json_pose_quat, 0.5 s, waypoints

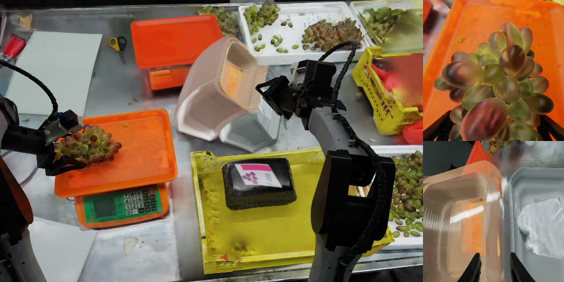R 590 -194 213, 69 49 -53, -15 -62 -77, 35. L 453 284 147, 22 -67 -71, -95 -32 1, 93. Camera 7 -1 878, 54 -6 -84, -4 -100 5
{"right": {"position": [0.590, -0.194, 0.213], "rotation": [0.372, -0.844, 0.228, -0.310], "gripper": 0.035}, "left": {"position": [0.453, 0.284, 0.147], "rotation": [0.225, 0.751, -0.537, 0.310], "gripper": 0.093}}

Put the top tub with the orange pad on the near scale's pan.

{"right": {"position": [0.607, -0.189, 0.211], "rotation": [0.369, -0.841, 0.230, -0.321], "gripper": 0.034}, "left": {"position": [0.457, 0.267, 0.141], "rotation": [0.223, 0.755, -0.536, 0.305]}}
